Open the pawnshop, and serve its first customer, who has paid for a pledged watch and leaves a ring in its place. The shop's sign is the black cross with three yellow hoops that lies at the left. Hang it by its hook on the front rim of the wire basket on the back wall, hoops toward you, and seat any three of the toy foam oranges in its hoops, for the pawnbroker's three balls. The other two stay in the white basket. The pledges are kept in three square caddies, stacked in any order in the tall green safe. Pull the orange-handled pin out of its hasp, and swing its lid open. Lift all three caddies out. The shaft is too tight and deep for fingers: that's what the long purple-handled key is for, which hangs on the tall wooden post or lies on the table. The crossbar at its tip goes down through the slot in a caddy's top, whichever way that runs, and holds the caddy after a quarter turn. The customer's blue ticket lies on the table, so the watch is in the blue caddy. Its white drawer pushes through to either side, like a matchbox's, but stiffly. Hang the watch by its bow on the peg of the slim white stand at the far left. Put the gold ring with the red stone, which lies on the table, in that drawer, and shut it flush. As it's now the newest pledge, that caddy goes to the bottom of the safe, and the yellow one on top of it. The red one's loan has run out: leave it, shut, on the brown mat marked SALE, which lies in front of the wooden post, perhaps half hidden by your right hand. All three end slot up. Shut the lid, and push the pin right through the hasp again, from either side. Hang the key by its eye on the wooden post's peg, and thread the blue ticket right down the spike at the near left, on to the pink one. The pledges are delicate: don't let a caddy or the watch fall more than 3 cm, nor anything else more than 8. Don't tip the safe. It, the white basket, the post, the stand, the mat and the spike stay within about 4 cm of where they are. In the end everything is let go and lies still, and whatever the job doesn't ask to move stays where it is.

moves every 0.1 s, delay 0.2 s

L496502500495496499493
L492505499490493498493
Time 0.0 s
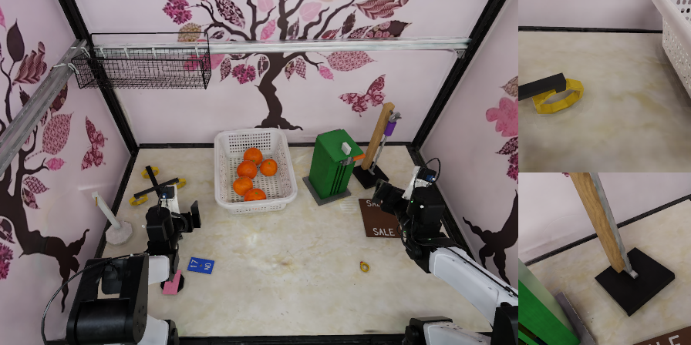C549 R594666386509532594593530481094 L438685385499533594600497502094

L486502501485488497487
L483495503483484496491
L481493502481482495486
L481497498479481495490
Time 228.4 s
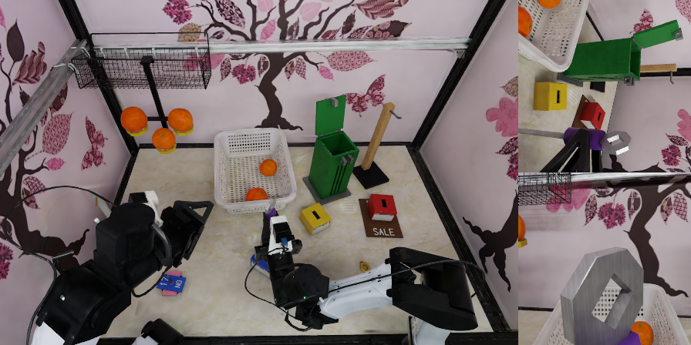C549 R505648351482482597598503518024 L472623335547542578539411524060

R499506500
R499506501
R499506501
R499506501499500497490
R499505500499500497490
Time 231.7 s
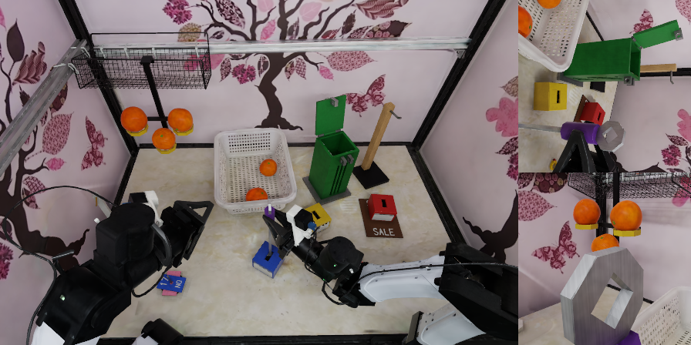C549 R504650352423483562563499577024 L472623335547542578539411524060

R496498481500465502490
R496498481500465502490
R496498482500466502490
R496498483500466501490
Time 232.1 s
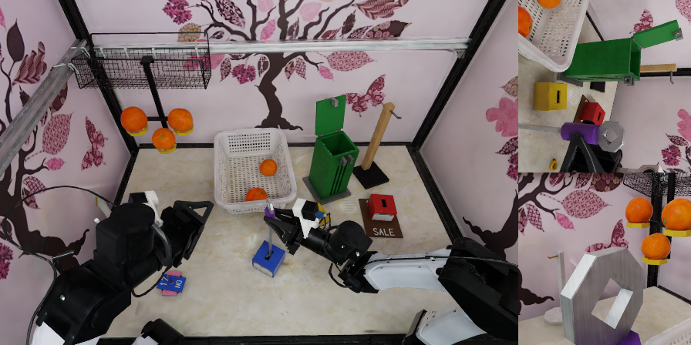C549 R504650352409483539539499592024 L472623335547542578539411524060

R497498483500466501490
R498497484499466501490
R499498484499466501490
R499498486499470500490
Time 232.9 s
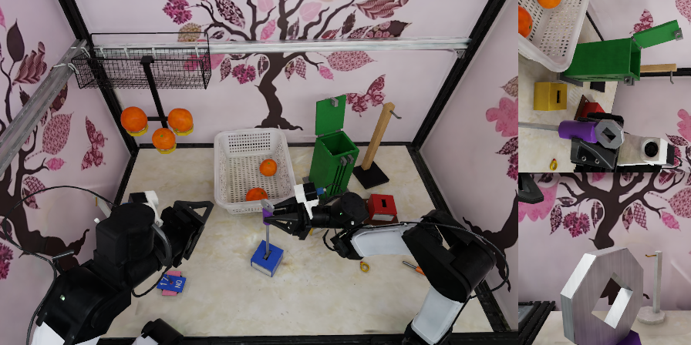C549 R502650352402483489489501599024 L472623335547542578539411524060

R502499493499495500490
R502498496499497500490
R502498497499497501490
R502499498
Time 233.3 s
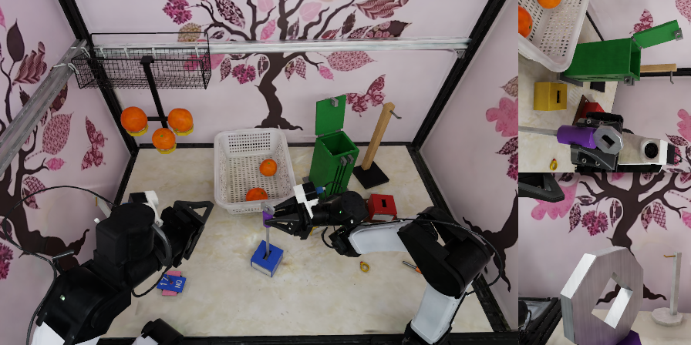C549 R503650350403483484484500599024 L472623335547542578539411524060

hold
hold
hold
hold
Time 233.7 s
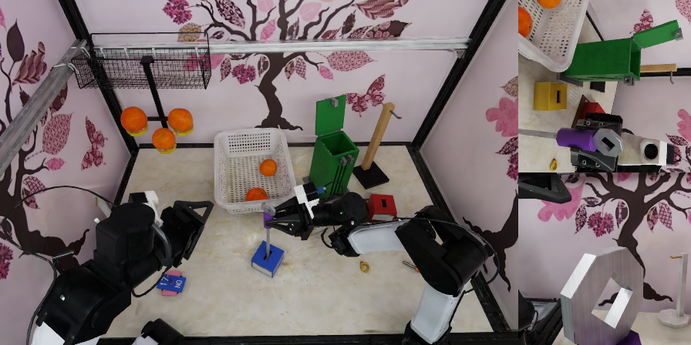C549 R503649349403482482482501598024 L472623335547542578539411524060

hold
hold
R500500502501496500490
R501500502501491499490
R501500502501492500490
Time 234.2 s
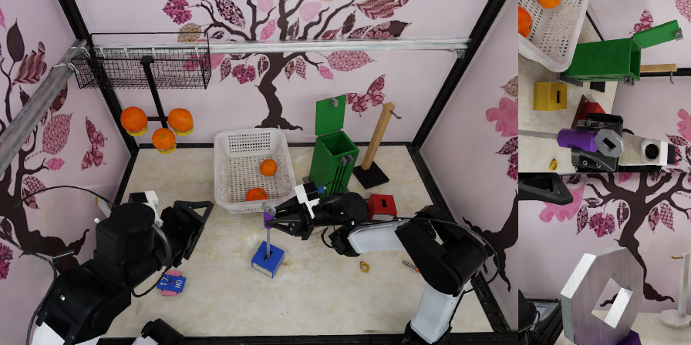C549 R503649349403482481481501598024 L472623335547542578539411524060

R502500498500494500490
R502499495501497500490
R501499496
hold
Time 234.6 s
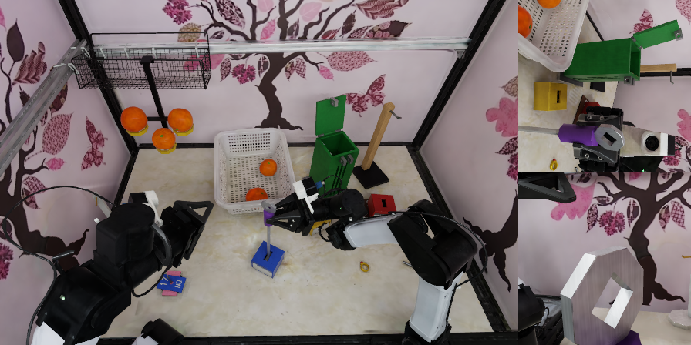C549 R503649350405483475474502597024 L472623335547542578539411524060

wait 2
R501493497502500501490
R502487496503500502490
R502487496503500502490
R502488496503500502490
R502489496503500502490
R502490497502500502490
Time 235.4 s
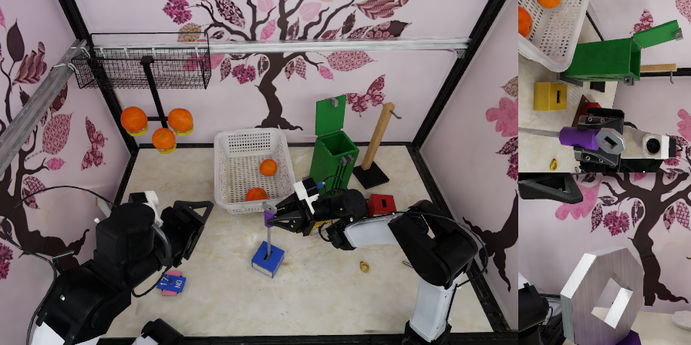C549 R504649349405483474474501596024 L472623335547542578539411524060

R502490497502500502490
R502490497502500502490
R502491497
R501493498
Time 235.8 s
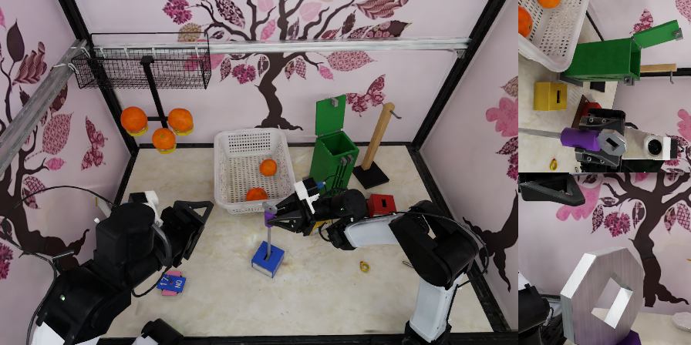C549 R504648349405482474473500596024 L472623335547542578539411524060

R500497499
hold
hold
hold
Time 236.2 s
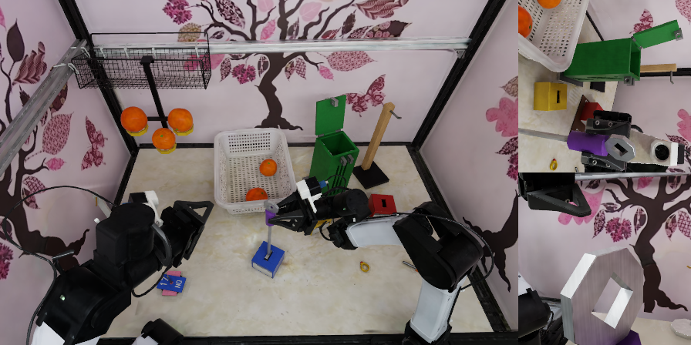C549 R504646348405482473473498596024 L472623335547542578539411524060

hold
R501495499501500501490
R502490497503500502490
R502477498502501502490
R502465499500501501490
R506462510495506502490
R510467521489511502490
R514485533482516502490
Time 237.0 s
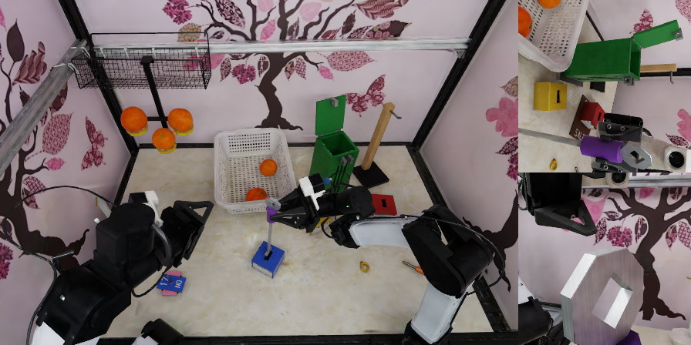C549 R505637347406480473474493596024 L472623335547542578539411524060

R516499541478518502490
R517508542476519502490
R519513541474519502490
R520513541475520502490
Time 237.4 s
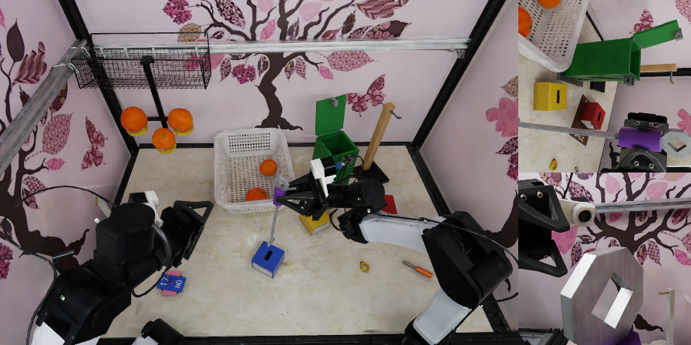C549 R510632356404474491489506599024 L472623335547542578539411524060

R521510540476520503490
R523511539477520503490
R524514537477520503490
R527519534477520503490
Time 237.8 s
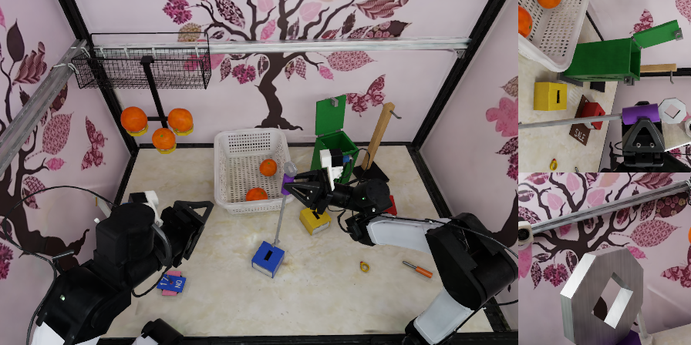C549 R516634367405472514506528596024 L472623335547542578539411524060

R529522531477520503490
R531524528477520503490 L504504503499503504511
R532525526478520503490 L508509506498506509511
R533525525478520503490 L513515511496509515520
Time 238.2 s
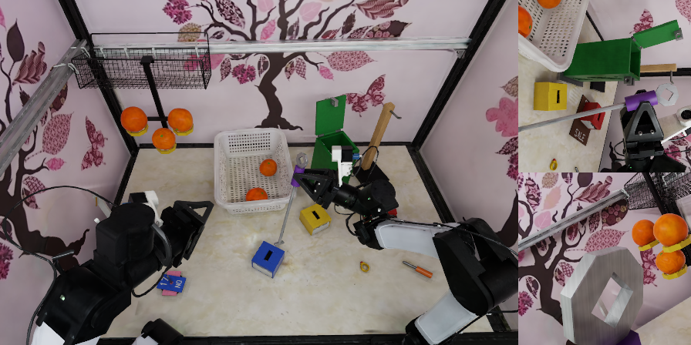C549 R524639375411475538523547585024 L472623335547542577539411524064

R533527524478520503490 L517519514494511519514
R534528524478520503490 L518520514494513521516
R534529523478520503490 L518520512494515522509
R535530519478520503490 L518521510495516522507
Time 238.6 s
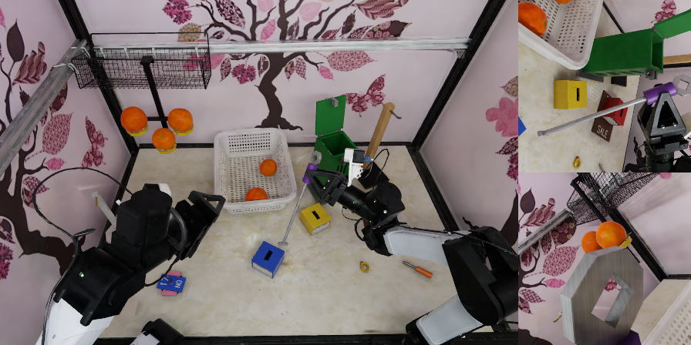C549 R533645382421482559536564568024 L477629341546554571554420526087

R535531515478519503490 L517522509495517522500
R536533509478519503490 L517524507494517522500
R536534506478519503490 L517525507494518521500
R536536502478519503490 L517525506494518521500
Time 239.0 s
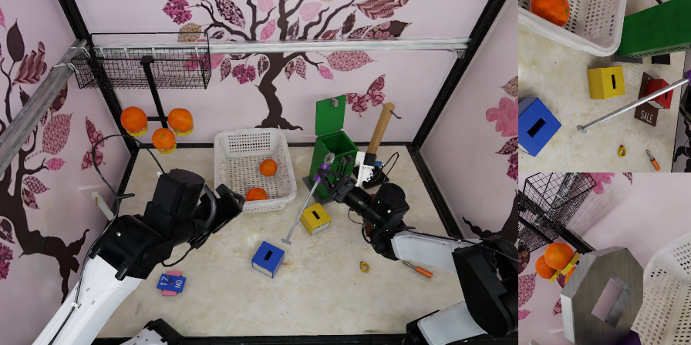C549 R543651387434494575545577546024 L483636346542569559574436522093

R537536501478519503490 L516527505493519521500
R537537500478520503490 L515525503494519520500
R537538499478520503490 L515526502493520519500
R536539497478519503490 L514528500492520519500
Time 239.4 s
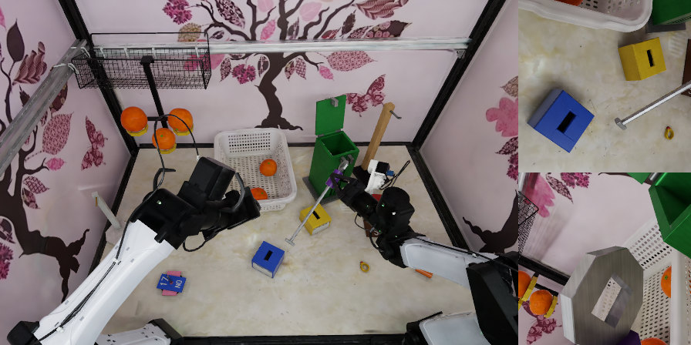C549 R553659387450508586548585521024 L490646350536581546588454513093

R537539495478519502490 L514529500492520519500
R536539491477519502490 L513529499492521518500
R535538487477519502490 L512530498491521518500
R532537482477519503490 L511530497491521518500
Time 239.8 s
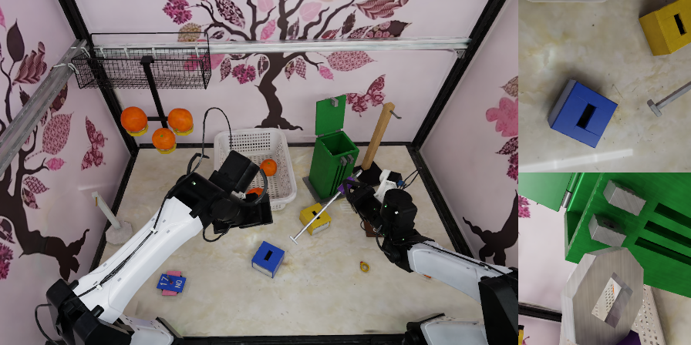C549 R563666386466524591547588495024 L495655351528590533596471498093

R531537478477520503490 L511531495490522518500
R530536476477520503490 L510532493490522517500
R529536474477520502490 L508532493490522517500
R529536473476520502490 L507532492489522517500
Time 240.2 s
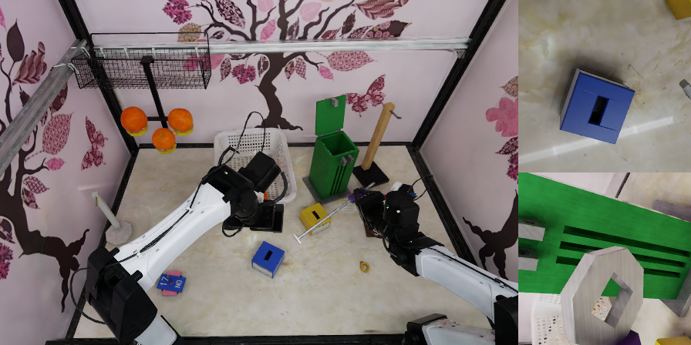C549 R571673381482541590541586469024 L501666352519596519597485480093

R529533473477520502490 L507532492489522517500
R525533476479519503490 L505531492489520516500
R520534478482518503490 L503529491490518515500
R508539486489514503490 L498517492493512511500
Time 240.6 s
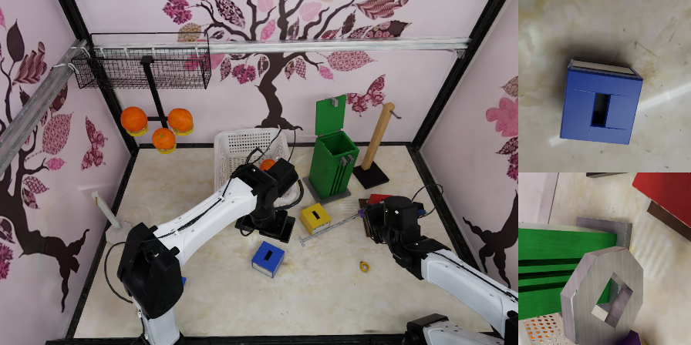C549 R579683374497559580531577444024 L505676352508599507592495462093

R500541492494509502490 L495508493495507508500
R494542495497505501490 L493500494497504505500
R495529498499503501490 L493499495498502505500
R494516501502502501490 L493500495498502505500
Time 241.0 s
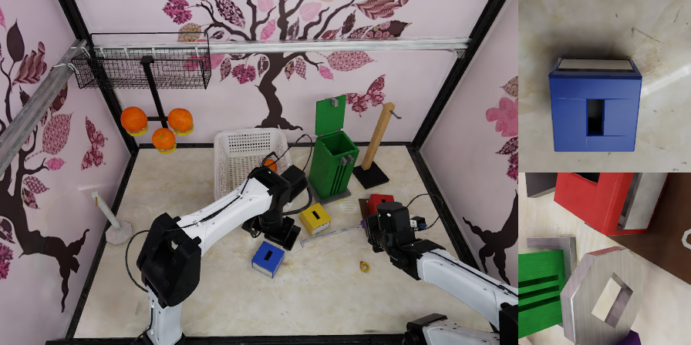C549 R581694370505568573522571433024 L507680351504600502589497454093

R493511502503501501490 L493501495498501505500
R492515498501500500490 L494501496498501504500
R494518495498500499490 L496502497498501503500
R495516495 L498502498
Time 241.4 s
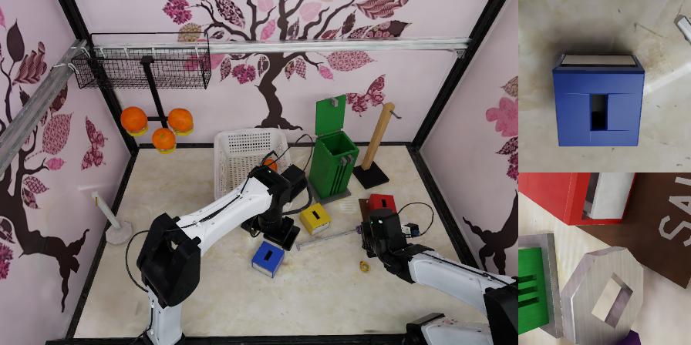C549 R578698370504567574521572434024 L506680350502600501588499453093

R496514495
R497515495
R497516494498500498490
R498515494498500498490
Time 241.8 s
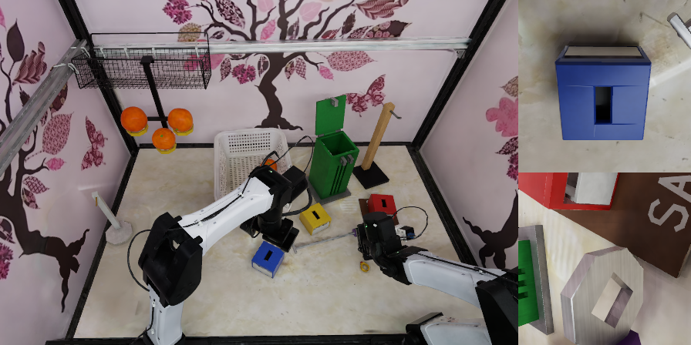C549 R577700369504567574520572433024 L505681350500600500588500452093

R499512495
R501510496
R501509496
R501509496
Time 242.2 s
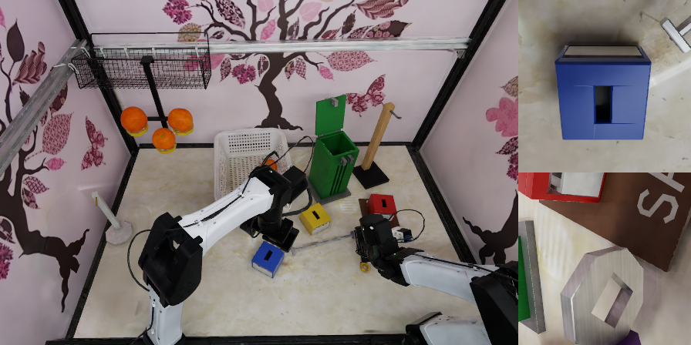C549 R576702369504567574520572433024 L505681350500600500588500452093

R501510495498500498490
R501510495498500498490
R501508496
R501504498
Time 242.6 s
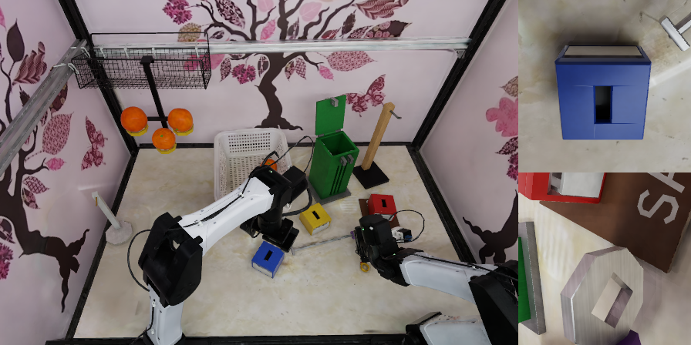C549 R576703368505568573521571433024 L505681350500600500588500452093

hold
hold
hold
hold
